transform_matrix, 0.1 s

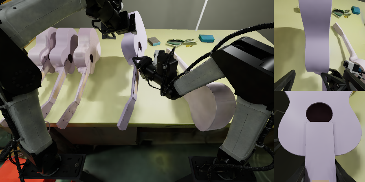R 409 9 165, 75 65 -11, 16 -34 -93, 45. L 445 60 285, 57 -32 -76, -13 -94 30, 93. Camera -90 -1 549, 64 1 -77, 2 -100 0
right matrix: 0.638 0.156 0.754 0.409 -0.683 -0.338 0.648 0.009 0.356 -0.928 -0.109 0.165; gripper: 0.045
left matrix: 0.813 -0.135 0.566 0.445 0.066 -0.945 -0.320 0.060 0.578 0.298 -0.759 0.285; gripper: 0.093

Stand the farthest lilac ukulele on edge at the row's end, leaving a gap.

right gripper: 0.000
left matrix: 0.810 -0.137 0.570 0.459 0.087 -0.933 -0.348 0.059 0.580 0.332 -0.744 0.260; gripper: 0.094
